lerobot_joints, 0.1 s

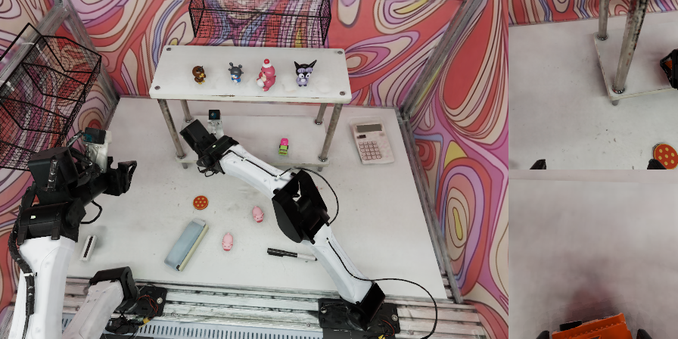R joints 52 142 127 -39 33 36, 454 108 100, 74 5 -67, 6 -100 -1, 46. L joints 13 43 50 -40 18 12, 262 308 257, 85 -13 -51, -14 -99 1, 57. Camera -122 -44 853, 54 4 -84, 6 -100 0
{"right_j1.pos": 52.2, "right_j2.pos": 141.9, "right_j3.pos": 127.4, "right_j4.pos": -39.2, "right_j5.pos": 32.7, "right_j6.pos": 36.3, "right_grip.pos": 54, "left_j1.pos": 13.0, "left_j2.pos": 43.2, "left_j3.pos": 50.4, "left_j4.pos": -40.3, "left_j5.pos": 17.9, "left_j6.pos": 11.7, "left_grip.pos": 66}

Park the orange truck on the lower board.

{"right_j1.pos": 51.9, "right_j2.pos": 143.6, "right_j3.pos": 127.1, "right_j4.pos": -36.9, "right_j5.pos": 34.5, "right_j6.pos": 36.5, "right_grip.pos": 69, "left_j1.pos": 13.0, "left_j2.pos": 43.2, "left_j3.pos": 50.4, "left_j4.pos": -40.3, "left_j5.pos": 17.9, "left_j6.pos": 11.7, "left_grip.pos": 67}
